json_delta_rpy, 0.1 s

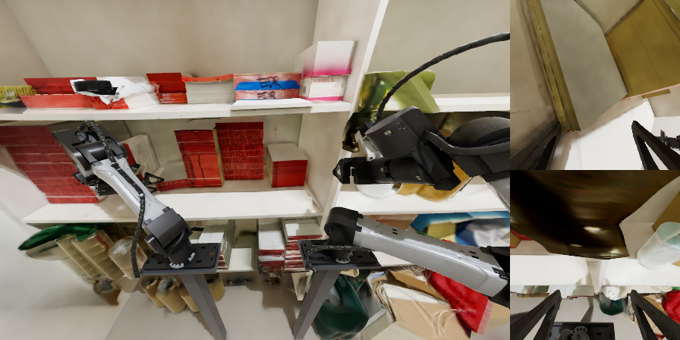R 109 -274 224, 84 0 -55, 0 -100 1, 93. L 321 475 45, 66 -62 -42, -19 -68 71, 92. Camera -242 12 443, 86 -1 -50, -2 -100 -2

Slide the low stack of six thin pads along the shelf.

{"left": {"position": {"x": -1.4, "y": 5.5, "z": 3.1}, "rotation": {"roll": 1.8, "pitch": -1.5, "yaw": 0.4}, "grip": 0.98}}
